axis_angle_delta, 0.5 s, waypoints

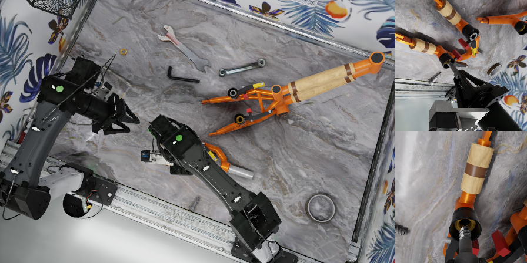R 170 27 114, 0 0 -100, 95 32 0, 20. L 197 190 230, 8 -69 -72, 66 -51 55, 39. Camera 15 -73 1181, 23 8 -97, 35 -94 0

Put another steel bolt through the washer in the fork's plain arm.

right position: 0.0 0.1 -1.3; rotation: -0.92 0.39 0.00 0.7; gripper: 0.0
left position: 0.0 0.0 0.0; rotation: -0.37 -0.51 0.78 0.1; gripper: 4.0
